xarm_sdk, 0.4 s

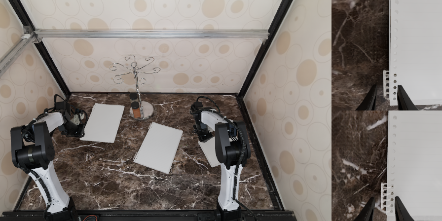R 396 -282 21, 8 -23 -97, -94 -34 1, 32. L 422 392 21, 25 -4 -97, -10 -99 1, 32. Camera -124 -57 886, 64 -2 -77, -1 -100 1
right.set_servo_cartesian([395.6, -281.7, 20.8, 179.5, -14.2, -70.2])
right.set_gripper_position(284)
left.set_servo_cartesian([422.1, 392.5, 20.7, 179.4, -14.7, -5.8])
left.set_gripper_position(286)

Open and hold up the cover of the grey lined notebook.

right.set_servo_cartesian([393.5, -282.8, 16.7, 179.1, -14.0, -70.5])
right.set_gripper_position(0)
left.set_servo_cartesian([419.3, 391.3, 16.6, 179.3, -14.3, -5.8])
left.set_gripper_position(0)
